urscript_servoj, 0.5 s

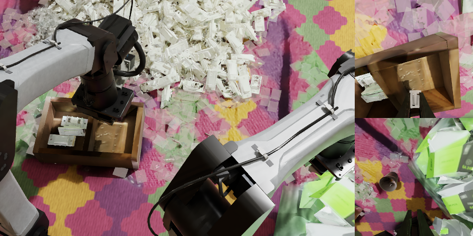R joints -36 99 92 -85 0 -1, 245 -313 182, -2 2 -100, -57 -82 0, 9. L joints -11 96 65 -60 0 -6, 279 78 76, -2 0 -100, -9 -100 1, 13. Camera -86 -175 870, 45 13 -88, 28 -96 0
servoj([-0.6329, 1.7192, 1.6099, -1.4832, -0.0061, -0.0249]) # right
rq_move(230) # right
servoj([-0.1846, 1.6764, 1.1390, -1.0533, 0.0060, -0.0999]) # left
rq_move(220) # left

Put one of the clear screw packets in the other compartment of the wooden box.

rq_move(232) # right
servoj([-0.1891, 1.7543, 1.0272, -0.8668, 0.0048, -0.1045]) # left
rq_move(255) # left
